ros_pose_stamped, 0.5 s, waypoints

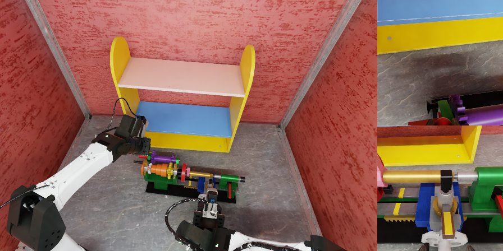R 217 -119 148, 92 -8 -38, -8 -100 1, 34. L 412 144 202, 57 -21 -80, -16 -98 14, 16. Camera -60 -33 882, 66 0 -75, 4 -100 3
right_pose: {position: {x: 0.2165, y: -0.1189, z: 0.1481}, orientation: {x: 0.830, y: -0.030, z: 0.556, w: 0.026}}
right_gripper: {position: 0.0340}
left_pose: {position: {x: 0.4121, y: 0.1442, z: 0.2016}, orientation: {x: 0.947, y: -0.056, z: 0.304, w: 0.092}}
left_gripper: {position: 0.0159}

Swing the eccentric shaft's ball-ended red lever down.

right_pose: {position: {x: 0.2167, y: -0.1192, z: 0.1479}, orientation: {x: 0.830, y: -0.030, z: 0.557, w: 0.030}}
right_gripper: {position: 0.0335}
left_pose: {position: {x: 0.4421, y: 0.1362, z: 0.1715}, orientation: {x: 0.959, y: -0.082, z: 0.203, w: 0.181}}
left_gripper: {position: 0.0117}
